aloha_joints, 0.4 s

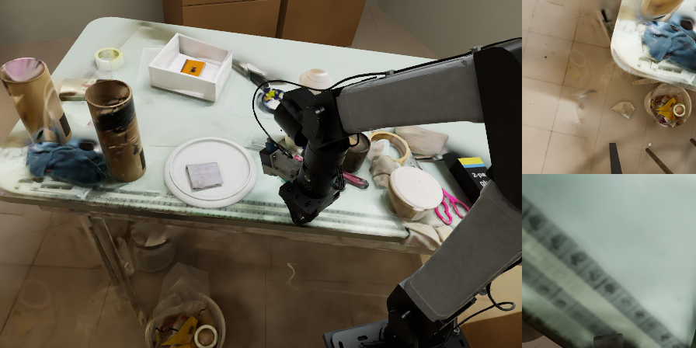R joints 17 93 49 -46 0 -13, 239 -226 17, 0 -1 -100, 51 -86 1, 31. L joints 12 77 99 -85 7 11, 273 334 315, 47 -2 -88, -2 -100 1, 92. Camera -87 -5 555, 61 -24 -76, -23 -97 11
[0.203, 1.335, 1.721, -1.478, 0.118, 0.188, 1.00, 0.299, 1.622, 0.850, -0.802, 0.004, -0.235, 0.33]

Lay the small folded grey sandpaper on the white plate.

[0.203, 1.335, 1.721, -1.478, 0.118, 0.188, 1.00, 0.297, 1.630, 0.836, -0.777, 0.004, -0.231, 0.32]
